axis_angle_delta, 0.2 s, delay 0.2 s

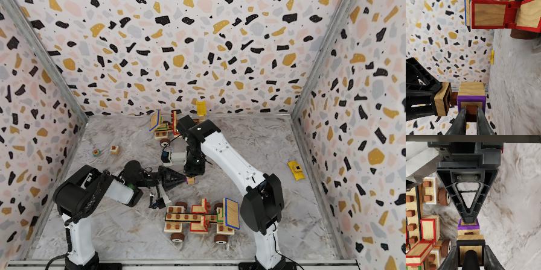R 301 -40 186, 2 26 -97, 100 -1 2, 30. L 300 -7 135, 1 -100 0, -1 0 -100, 13. Camera -118 -107 907, 63 2 -77, 0 -100 -3

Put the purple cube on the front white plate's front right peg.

right position: -0.6 0.3 0.4; rotation: 0.26 0.27 0.93 1.4; gripper: 0.0
left rotation: -0.44 -0.90 -0.01 0.2; gripper: 0.0
